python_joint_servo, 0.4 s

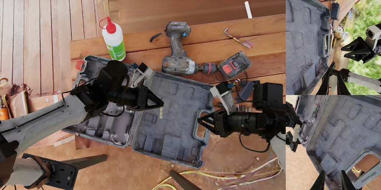R joints 5 91 65 -59 -42 -22, 282 -172 139, 1 68 -73, 48 -65 -59, 28. L joints -32 99 54 10 49 -62, 297 -23 148, 6 -92 -38, 3 -38 92, 15. Camera 157 -1 769, 25 5 -97, 22 -98 0
right.servo_j([0.087, 1.596, 1.141, -1.022, -0.736, -0.377])
right.gripper.move(0.028)
left.servo_j([-0.554, 1.727, 0.937, 0.175, 0.854, -1.085])
left.gripper.move(0.015)

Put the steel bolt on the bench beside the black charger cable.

right.servo_j([0.103, 1.447, 0.941, -0.704, -0.937, 0.151])
left.gripper.move(0.000)
